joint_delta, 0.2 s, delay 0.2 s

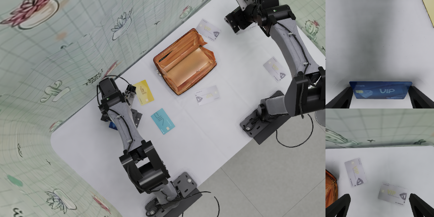R joints -27 87 65 -40 -12 -22, 343 -363 129, 50 -2 -87, -4 -100 0, 91. L joints -12 114 77 -60 -6 47, 325 187 14, -10 15 -98, -86 -52 1, 86. Camera 173 115 1280, 7 -5 -100, -65 -76 0

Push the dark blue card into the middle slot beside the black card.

R500500500500500500501 L475462548439486461494
